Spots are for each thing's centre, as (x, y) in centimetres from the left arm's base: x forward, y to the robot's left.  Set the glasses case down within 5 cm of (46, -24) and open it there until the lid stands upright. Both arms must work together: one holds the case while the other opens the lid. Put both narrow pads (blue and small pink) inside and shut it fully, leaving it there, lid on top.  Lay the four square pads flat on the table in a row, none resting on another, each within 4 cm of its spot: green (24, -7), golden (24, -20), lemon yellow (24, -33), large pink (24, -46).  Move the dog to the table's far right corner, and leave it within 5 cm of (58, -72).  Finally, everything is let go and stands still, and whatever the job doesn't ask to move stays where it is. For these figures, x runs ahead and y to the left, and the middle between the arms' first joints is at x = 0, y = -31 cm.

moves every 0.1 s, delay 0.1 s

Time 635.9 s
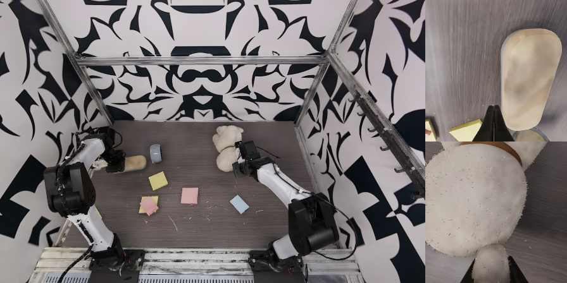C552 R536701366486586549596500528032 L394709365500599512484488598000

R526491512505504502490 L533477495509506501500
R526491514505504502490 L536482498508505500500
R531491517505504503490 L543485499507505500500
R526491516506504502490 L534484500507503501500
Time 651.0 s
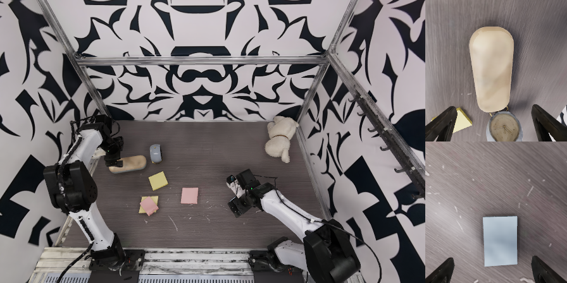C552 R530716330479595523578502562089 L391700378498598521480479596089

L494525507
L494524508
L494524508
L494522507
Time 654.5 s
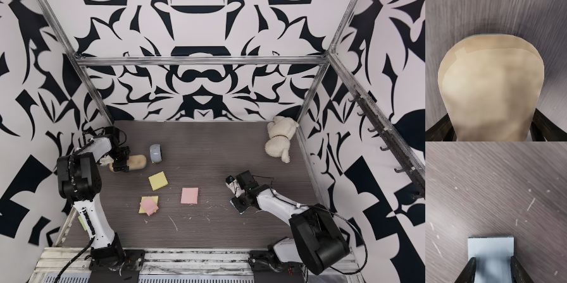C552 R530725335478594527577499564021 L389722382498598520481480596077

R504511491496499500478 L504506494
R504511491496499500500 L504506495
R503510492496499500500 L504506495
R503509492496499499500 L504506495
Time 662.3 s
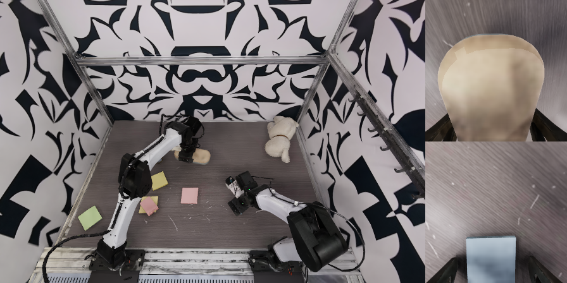C552 R530726335480595525577499564081 L473712388505598521518478596077

R502508493498499501460 L502544499497502500490
R503508493498499501460 L502536501
R503508493498499501460 L503528501
R503508493498499501460 L504522501
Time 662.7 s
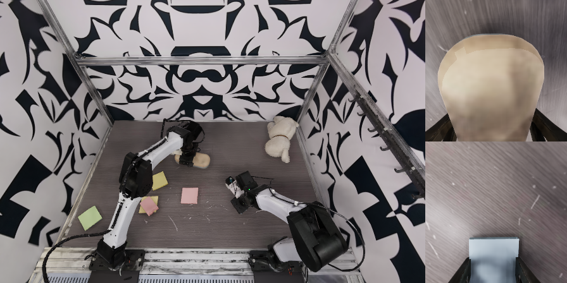C552 R530726335479595525577500564050 L473717388505598521518478596077

R503508493498499501460 L502522499497501500490
R503508493 L501522497496501500514
R503508493 L501522497496501500514
R503504493 L501522497496501500512
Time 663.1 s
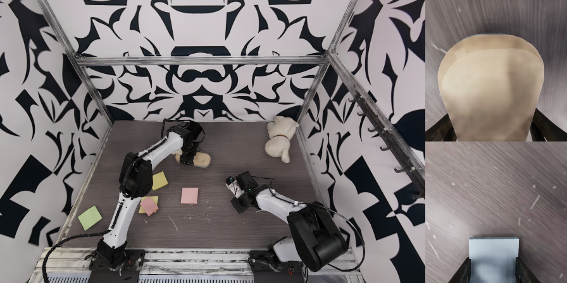C552 R530726335479594525577500564050 L473717389506597522518477596089

R503500493 L501522496496502500500
R503500493 L501511493496502501500
R503500493 L500499491496502501500
R502500493 L499485488495501501500
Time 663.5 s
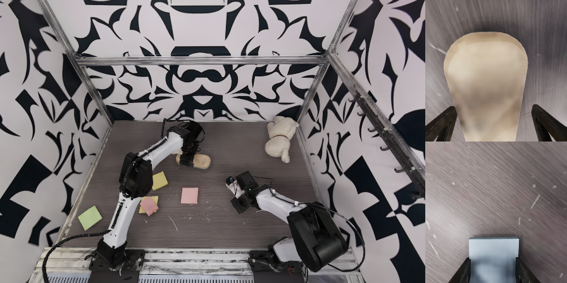C552 R531726334479595525577500564050 L473717389505597522518478596089

R502500494 L498471486496501500500
R502500494 L498466485496501500500
R502500494 L493473471493501501500
R502500494 L490480460490501501500
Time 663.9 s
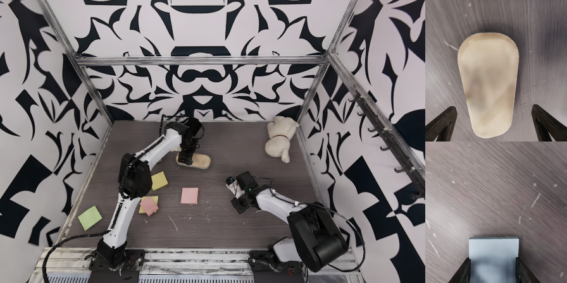C552 R531726334479595525577500564050 L472707387505598521518478596089

R502500494 L488488455489501502500
R502500494 L490501455488501502500
R501500495 L494511460488501502500
R501500495 L496517464488500501500
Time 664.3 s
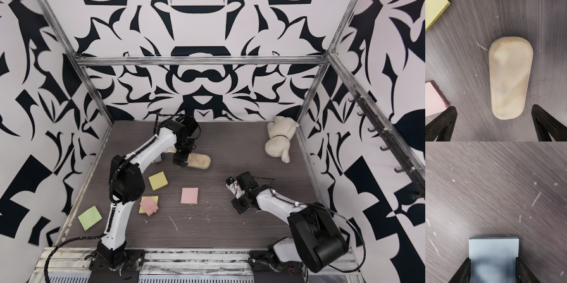C552 R531726333479595524577501564050 L468702376503599515520485597089

R500501497 L497517470489500501500
R500501498 L499512478492500500500
L503510487495500499500
L505511492496500499500
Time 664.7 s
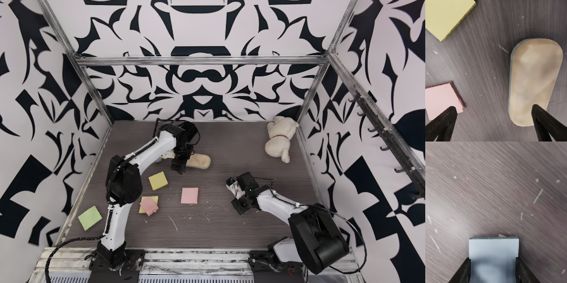C552 R531726333479595524577501564050 L467706371502600509520491598089

L506513495496500499500
L506515497496500499500
L507518498496500499500
L507520500496500499500
L508521501496500499500
L507521500496500500460
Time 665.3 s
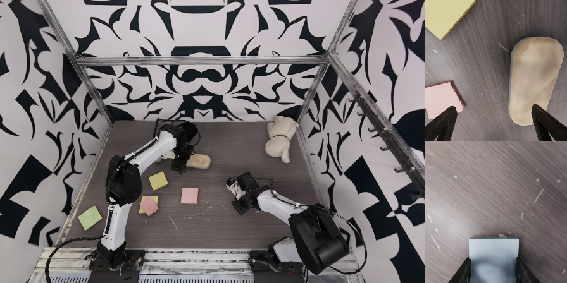C552 R531726333478595524576501565050 L467706372502600509520491598089

L506521498495500500460
L505519497495500500460
L505518497495500500460
L505518496495500500460
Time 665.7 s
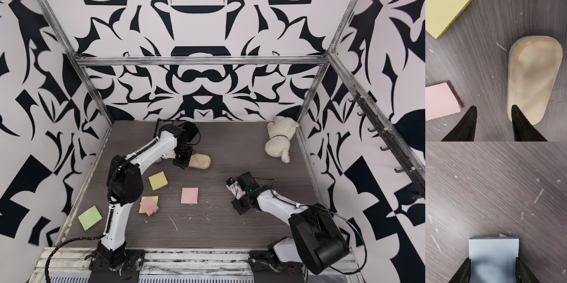C552 R531726333478595524576501565050 L468706372503600509520490597021

L504519496495500500479
L504520495495500500500
L504520495495500500500
L504520495495500500500
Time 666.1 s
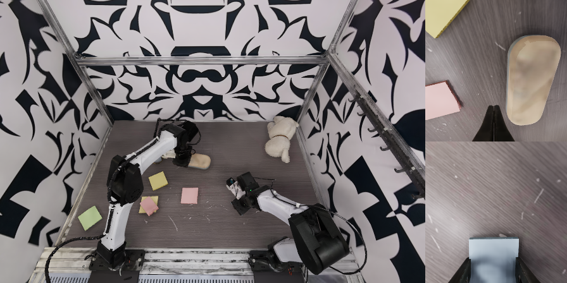C552 R531726333478595524576501565050 L468706372503599510520490597000

L503520495495500500500
L503520494494500501500
L502519494495500501500
L502517494495500501500
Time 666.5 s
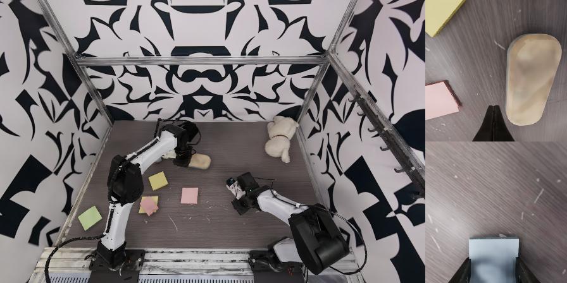C552 R531726333478595524576501565050 L468707373503600509520490597000

L502515494495500501500
L502515494496500501500
L502514494496500501500
L502515494496500501500
L501515494496500501500
L501515494496500501500
L501514494495500501500
L501514494496500501500
L501514494496500501500
L501514495496500501500
L501514495496500501500
L501514494496500501500
R500486499 L501514494496500501500
R499472499 L501514495496500501500
R486467496500501500490 L501514495496500501500
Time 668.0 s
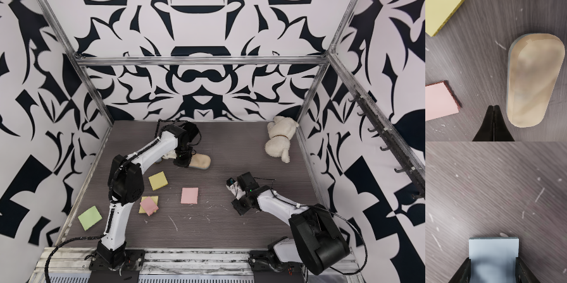C552 R531725331479595521576503565050 L469707373503600509520491598000

R470466498502502500490 L501514495496500501500
R463473495502504500490 L501514495496500501500
R463484492501507498490 L501514495496500501500
R465491494502510498490 L501513495496500501500
